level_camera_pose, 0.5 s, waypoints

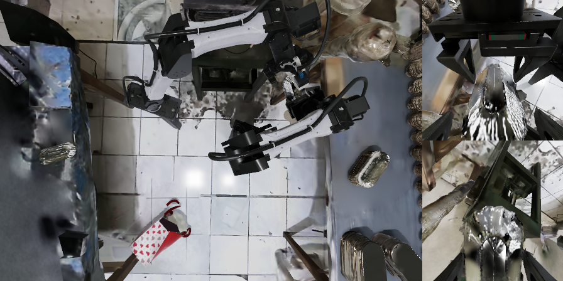R 320 700 198, -6 80 59, -83 28 -47, 67. L 281 655 242, 51 73 -46, -84 31 -45, 91. Camera 860, 3 100 6, 100 -3 0
R580675299494580559417528453067 L570664310551573454416531455091

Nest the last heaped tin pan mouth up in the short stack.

R580675299494580559416528453026 L574669308551573455416529454092
